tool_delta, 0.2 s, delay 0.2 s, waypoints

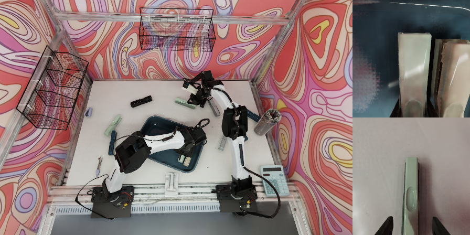R 111 912 691, -54 81 23, 40 1 92, 43. L 70 955 367, 4 99 16, 93 2 -38, 25. Camera 980, 2 85 52, 100 -3 0

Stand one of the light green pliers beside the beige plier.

R499499500499500500501 L499515506499500499484
